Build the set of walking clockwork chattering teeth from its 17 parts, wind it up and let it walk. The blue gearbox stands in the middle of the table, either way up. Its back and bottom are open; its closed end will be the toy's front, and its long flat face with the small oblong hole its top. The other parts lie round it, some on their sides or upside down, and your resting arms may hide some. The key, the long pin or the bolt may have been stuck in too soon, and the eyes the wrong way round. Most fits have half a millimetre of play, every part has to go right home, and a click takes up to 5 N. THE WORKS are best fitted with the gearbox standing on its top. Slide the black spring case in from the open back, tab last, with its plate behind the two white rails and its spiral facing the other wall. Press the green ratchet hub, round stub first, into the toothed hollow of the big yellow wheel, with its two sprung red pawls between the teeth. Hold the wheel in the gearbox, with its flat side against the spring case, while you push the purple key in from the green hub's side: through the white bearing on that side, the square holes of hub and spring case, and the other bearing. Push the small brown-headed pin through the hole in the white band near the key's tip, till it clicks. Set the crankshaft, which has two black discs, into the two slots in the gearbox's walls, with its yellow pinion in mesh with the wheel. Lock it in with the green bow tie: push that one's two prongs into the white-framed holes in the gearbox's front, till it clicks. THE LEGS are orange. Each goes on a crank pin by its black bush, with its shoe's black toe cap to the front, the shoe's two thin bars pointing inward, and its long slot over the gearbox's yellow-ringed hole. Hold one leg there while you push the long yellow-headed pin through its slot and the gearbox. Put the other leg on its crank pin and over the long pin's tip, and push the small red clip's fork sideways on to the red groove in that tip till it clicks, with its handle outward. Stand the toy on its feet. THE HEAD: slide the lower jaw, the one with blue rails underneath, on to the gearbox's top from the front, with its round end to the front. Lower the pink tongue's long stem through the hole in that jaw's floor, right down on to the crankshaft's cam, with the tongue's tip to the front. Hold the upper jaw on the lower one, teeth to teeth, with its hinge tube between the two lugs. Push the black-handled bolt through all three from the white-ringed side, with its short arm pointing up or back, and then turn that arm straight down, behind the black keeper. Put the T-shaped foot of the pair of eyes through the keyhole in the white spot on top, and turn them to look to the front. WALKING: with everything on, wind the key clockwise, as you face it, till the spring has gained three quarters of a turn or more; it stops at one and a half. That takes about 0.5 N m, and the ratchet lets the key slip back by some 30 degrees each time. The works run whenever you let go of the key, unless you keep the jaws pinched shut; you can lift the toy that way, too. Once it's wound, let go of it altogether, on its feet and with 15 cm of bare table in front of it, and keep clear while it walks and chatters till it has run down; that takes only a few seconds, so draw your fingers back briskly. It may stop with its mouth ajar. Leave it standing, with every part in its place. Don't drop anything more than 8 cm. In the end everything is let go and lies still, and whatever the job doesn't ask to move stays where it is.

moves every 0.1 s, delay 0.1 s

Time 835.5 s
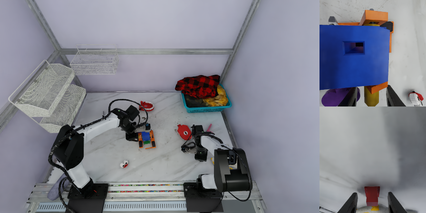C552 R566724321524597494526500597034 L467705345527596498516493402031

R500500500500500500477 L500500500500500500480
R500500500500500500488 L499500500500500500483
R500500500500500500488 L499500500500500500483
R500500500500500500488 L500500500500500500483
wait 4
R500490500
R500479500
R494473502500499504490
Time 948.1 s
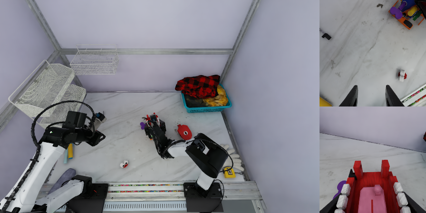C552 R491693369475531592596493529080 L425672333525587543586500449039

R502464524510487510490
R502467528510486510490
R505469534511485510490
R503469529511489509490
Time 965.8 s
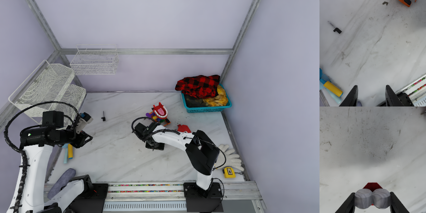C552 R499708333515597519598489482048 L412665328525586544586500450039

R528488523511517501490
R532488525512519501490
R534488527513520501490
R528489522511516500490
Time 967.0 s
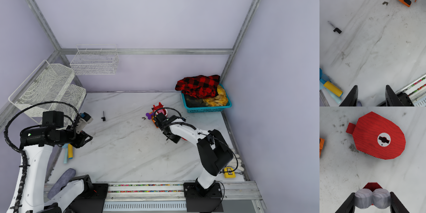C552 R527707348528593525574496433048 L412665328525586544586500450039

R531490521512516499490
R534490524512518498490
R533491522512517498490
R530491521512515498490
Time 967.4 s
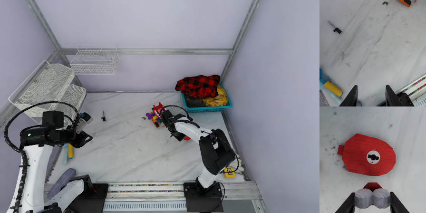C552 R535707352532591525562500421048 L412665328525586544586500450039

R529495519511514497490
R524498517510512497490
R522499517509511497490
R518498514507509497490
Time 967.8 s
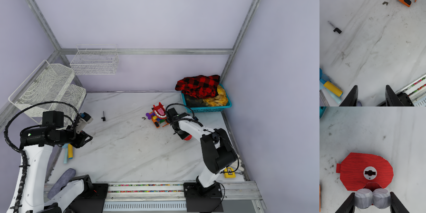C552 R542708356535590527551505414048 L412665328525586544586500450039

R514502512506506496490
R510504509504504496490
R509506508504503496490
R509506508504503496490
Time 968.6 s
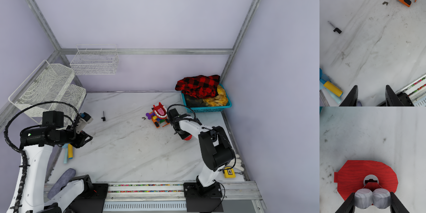C552 R544712358536589527546508412048 L412665328525586544586500450039

R509498507504502496490
R509497507504502496490
R509497507503502496490
R509497507503502496490
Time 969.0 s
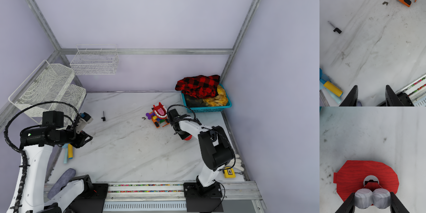C552 R544713358536589527546508412048 L412665328525586544586500450039

R508497505503502496490
R505497504502501497490
R502498502
hold
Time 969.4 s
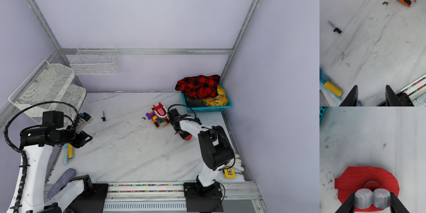C552 R546712359540587529545509411048 L412665328525586544586500450039

hold
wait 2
R499501501
R498502501499500501490
R498502501
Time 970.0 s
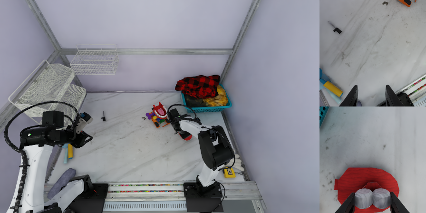C552 R547712359541587529545509411048 L412665328525586544586500450039

R498501501
R498501502
R498502502
R498503502
R498504502
R497506501
R497507501499500502490
R497507501
R497507501
R497507501
R497507501
R497507501
R497507501
R497507501
R497507501
R497505501
R498503500
R497503501
R497504501
R496503502
R496503502
R496503503
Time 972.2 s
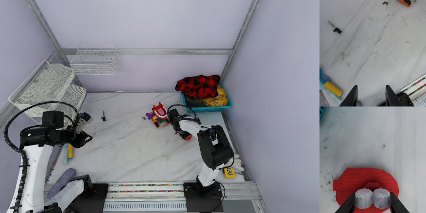C552 R547713359541587528545508411048 L412665328525586544586500450039

R495503503
R496505503
R496506502
R496506502
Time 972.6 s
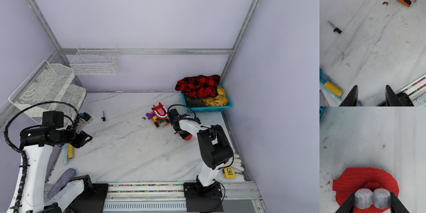C552 R547713359541587527545507411048 L412665328525586544586500450039

R496506502
R496506502
R496506502
R496506502
R496506502
R496506502
R496506502
R498502501
R500497500
R499497500
R499496500
R498496501
R497496502
R497497502
R497497502
R497500502
R497502502
R497503502
R497504502
R497506501
R497507500
R497507501
R497507500
R497507501
R497507501
R497507500
R497507500
R497507501
R497507500
R497505500
R497504500
R496504500
R496503501
R495503501
R494503502
R493503503
R493503503
R494505503
R495506502
R494506502
R494506502
R495506502
R495506502
R494506503
R494506502
R494506502
R494506503
R497502501
R500497500501499503490
R499497500501499503490
R497497500501499503490
R496497501501499503490
R495496501501499503490
R495497501501499503490
R495497501501499503490
R496500501501499503490
R496502501501499503490
R496503501501499503490
R496505501501499503490
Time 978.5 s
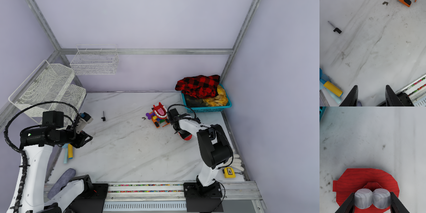C552 R547713360541587528544507411048 L412665328525586544586500450039

R497506499
R497507497499499502490
R497507497499499502490
R497507497499499502490
R497507497499499502490
R497507497499499502490
R497507497499499502490
R497507497499499502490
R497507497498499502490
R497507497498499502490
R498508498
R498509498499499502490
R498510499
R497511499
R500500500500500500490
hold
R500499500
hold
R499501498
R498502497499499501490
R498503496498499502490
R498504495498499502490
R498504496497499503490
R498503497496499503490
R498503496497499502490
R498503495497499501490
R497504494498499501490
R496504494499499501490
R497503495499499502490
R498503496499499504490
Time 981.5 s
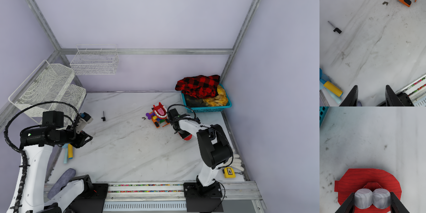C552 R547713360542586529544508411048 L412665328525586544586500450039

R499503497497499504490
R499503497496499503490
R498503496496499502490
R498503495496499501490
R498503495497499502490
R497503495497499503490
R497503495497499502490
R497503495497499502490
R497503495497499502490
R498503495497499502490
R498503495497499502490
R497503495497499502490
R497503495497499502490
R497503496497499502490
R498502497498499502490
R498500498
R498500498
R498500498
R498500498
R498500498
R498500498
R498500498
R498500498
R498500498
R498502498
R498505498
R498507499
R498509499
R498509499
R498509499
R500500500500500500490
hold
R500499500
R500498499
R500498499
R500498499
R499499497499500501490
R498500496498500502490
R498501495
R498500495
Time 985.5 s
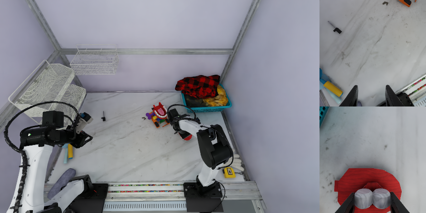C552 R546713360541587529544509411048 L412665328525586544586500450039

R499499496
R500499495
R500499495
R500499494
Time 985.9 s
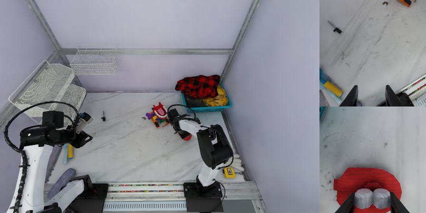C552 R546713360540587528544508411048 L412665328525586544586500450039

R500500495
R501501496
R501501497
R501500497
R501500497
R501500497
R501500497
R501500497
R501500497
R501499498
R501498499
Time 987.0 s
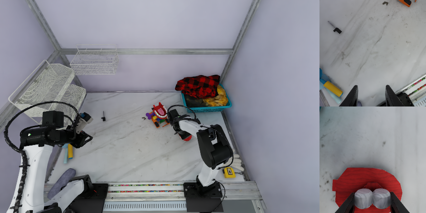C552 R546714359540588527544508410048 L412665328525586544586500450039

R501498499
R500498500
R500498500
R500498500
R500498500
R501498501
R501498501
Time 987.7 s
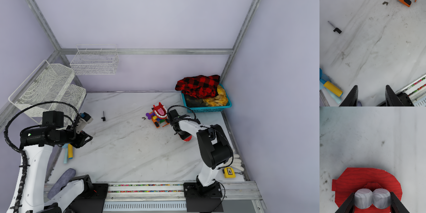C552 R546714358540588527544507410048 L412665328525586544586500450039

R501498501
R501498501
R501498501
R500498501
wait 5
R501501502
R501502504
R501503505
R502503506502500499490
R501503506
R501504506
R501504505
R501504505
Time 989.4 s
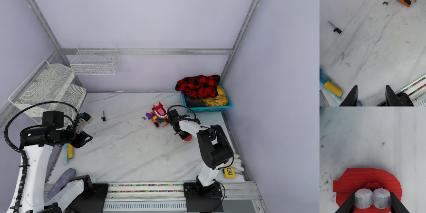C552 R546714359540587527544508410048 L412665328525586544586500450039

R500504505
R500504504
R500504504
R501504503
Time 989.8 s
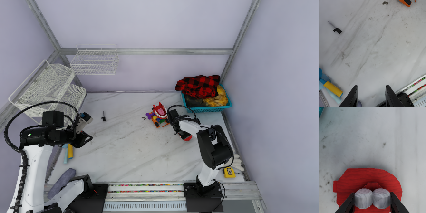C552 R546714359540587529544509411048 L412665328525586544586500450039

R501504501
R500503500
R500502499
hold
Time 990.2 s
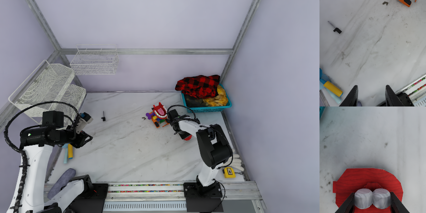C552 R546715360540587529544509411048 L412665328525586544586500450039

hold
R500503497498500500490
R499506496497500501490
R499508494496500501490
R498510493495499502490
R498510493495499502490
R498509493495500502490
R498509493495500502490
R498509493495500502490
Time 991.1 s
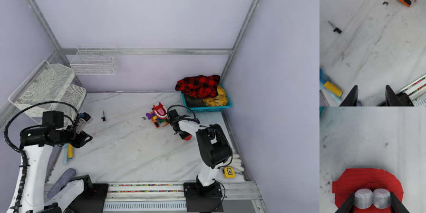C552 R546715360540587529545509411048 L412665328525586544586500450039

R498509493495500502490
R498509493495500502490
R498509493495500502490
R498509493495500502490
R498509493495500502490
R498509493495500502490
R499504496497500501490
R500499499499500500490
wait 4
R499505496497499501490
R498508493495499502490
R497511491494498502490
R497511491494498503490
R497511491495499503490
R497511491495499503490
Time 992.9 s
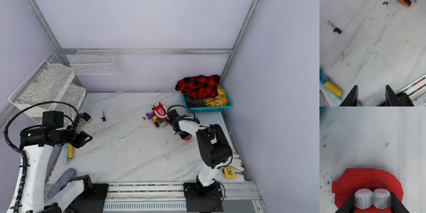C552 R546715360540587529546508411048 L412665328525586544586500450039

R497511490495492502490
R497512490495485501490
R497512490495479501490
R497512490494475501490
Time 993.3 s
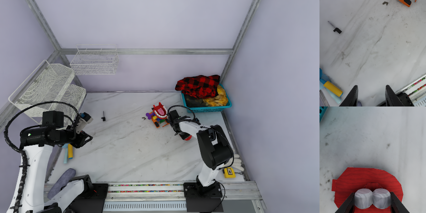C552 R546715360539586532552509415048 L412665328525586544586500450039

R497513489494473500490
R498513488493472500490
R498513488493471500490
R498514488493471499490
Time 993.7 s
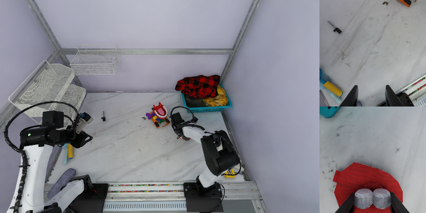C552 R546715360532585542570509429048 L412665328525586544586500450039

R498514487493470499490
R499515487493470499490
R499515486492470499490
R499516486492470498490
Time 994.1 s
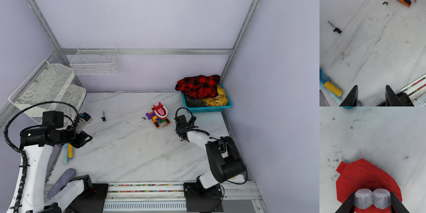C552 R546715360521584549586508450048 L412665328525586544586500450039

R499516485492470498490
R498516485493469498490
R497517484493469498490
R497517483492468497490
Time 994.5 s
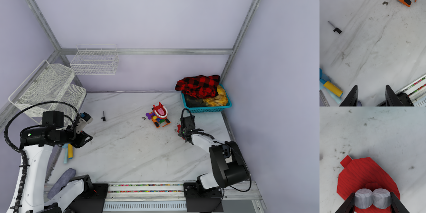C552 R546715360509584554596506474048 L412665328525586544586500450039

R497517483492468497490
R497517482492468497490
R496517481493468498490
R495517481493468498490
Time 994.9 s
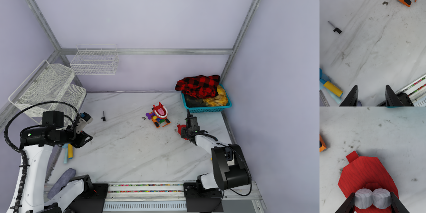C552 R547715361497584555600503500048 L412665328525586544586500450039

R495517481493468498490
R495517481493468498490
R495516481493469498490
R495516482493470498490
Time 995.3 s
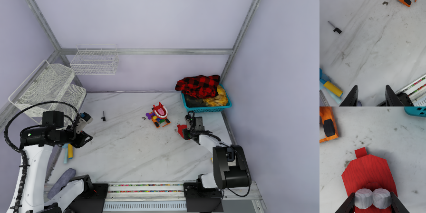C552 R546715361484583553596502527048 L412665328525586544586500450039

R495516481492478498490
R496516481492485498490
R496516482492491499490
R496516482492494500490
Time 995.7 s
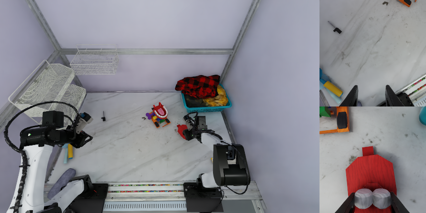C552 R546715361476583551590499544048 L412665328525586544586500450039

R497516482491496500490
R497516482491497500490
R497516482491497501490
R497516482491497501490
